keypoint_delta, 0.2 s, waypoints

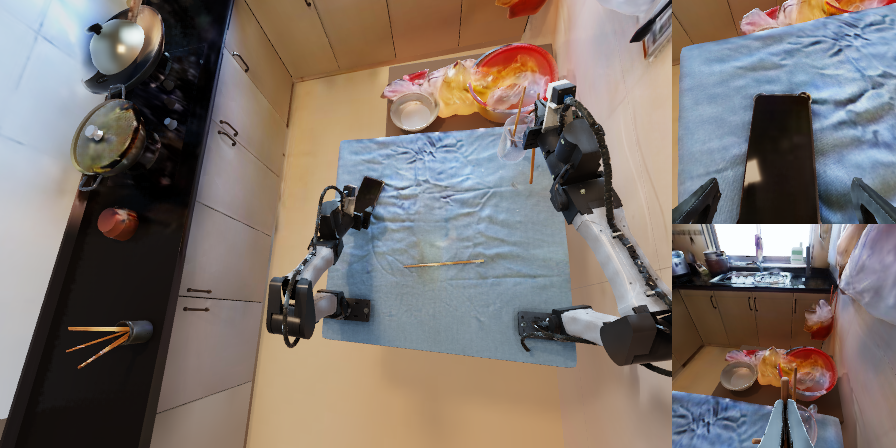R 251 709 445, -7 20 98, 100 -1 8, 4. L -224 986 360, 33 60 73, 92 -1 -40, 93. Camera 1060, -28 92 28, 96 29 0

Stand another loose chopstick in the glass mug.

R506466526502452505493452504 L494507492506504492500503501
